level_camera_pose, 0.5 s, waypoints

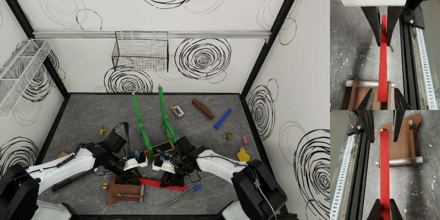R -2 811 273, -71 64 -28, -2 38 92, 12. L -104 787 278, 70 67 -24, 2 -36 -93, 31. Camera 897, 1 77 64, 100 -1 0
R500703318429564472498538592012 L474697320570567476502464407031

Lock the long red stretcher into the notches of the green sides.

R500703318429564472498538592000 L475697320570567477503465407028
